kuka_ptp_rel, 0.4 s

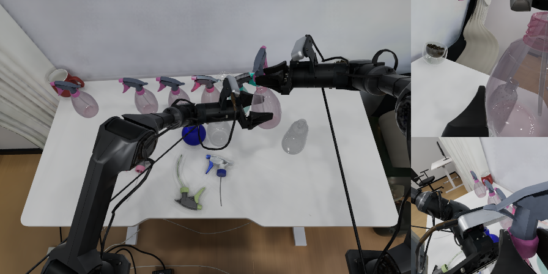R joints -1 127 -81 91 68 -109, 464 -96 302, 26 93 -26, 88 -34 -34, 29. L joints -24 151 -98 69 -64 -57, 429 -108 209, 11 -99 -10, -93 -14 34, 75. Camera 2 -1 850, 47 9 -88, 0 -100 -10

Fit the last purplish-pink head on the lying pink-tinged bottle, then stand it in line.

R: PTP_REL {A1 -0.30, A2 0.78, A3 0.72, A4 1.29, A5 0.77, A6 -0.72}
R: GRIP(0.0)
L: PTP_REL {A1 0.01, A2 0.01, A3 -0.08, A4 0.06, A5 0.02, A6 -0.11}
L: GRIP(35.6)
